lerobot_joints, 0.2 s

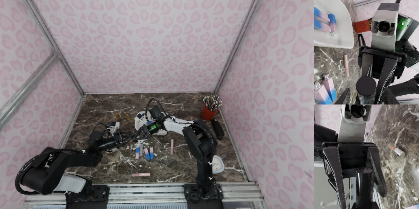R joints 34 112 72 -19 -72 17, 247 59 149, -42 87 -26, 33 -12 -94, 19. L joints -19 82 13 61 48 -72, 258 86 152, 39 -92 -9, -14 -16 98, 45. Camera -115 -56 885, 64 -1 -77, -1 -100 1
{"right_j1.pos": 33.9, "right_j2.pos": 111.6, "right_j3.pos": 71.5, "right_j4.pos": -19.1, "right_j5.pos": -72.5, "right_j6.pos": 16.8, "right_grip.pos": 20, "left_j1.pos": -19.0, "left_j2.pos": 82.2, "left_j3.pos": 13.2, "left_j4.pos": 60.9, "left_j5.pos": 48.1, "left_j6.pos": -72.0, "left_grip.pos": 48}

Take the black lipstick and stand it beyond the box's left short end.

{"right_j1.pos": 33.9, "right_j2.pos": 111.6, "right_j3.pos": 71.5, "right_j4.pos": -19.1, "right_j5.pos": -72.5, "right_j6.pos": 16.8, "right_grip.pos": 0, "left_j1.pos": -19.1, "left_j2.pos": 83.2, "left_j3.pos": 14.2, "left_j4.pos": 61.3, "left_j5.pos": 46.6, "left_j6.pos": -73.6, "left_grip.pos": 49}
